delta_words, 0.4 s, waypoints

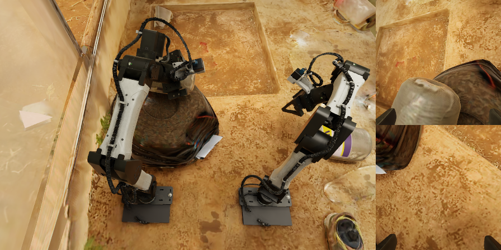R 379 746 501, -55 80 26, 67 22 71, 93. L -18 594 505, 57 69 44, 16 43 -89, 93. Camera 957, -2 88 48, 100 2 0

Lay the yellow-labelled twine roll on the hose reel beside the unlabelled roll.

R right 123 down 12 near 58 tipnear 2 cw 14 tipright 12 open 1 L right 80 down 44 away 17 tipnear 3 cw 10 tipleft 6 open 1
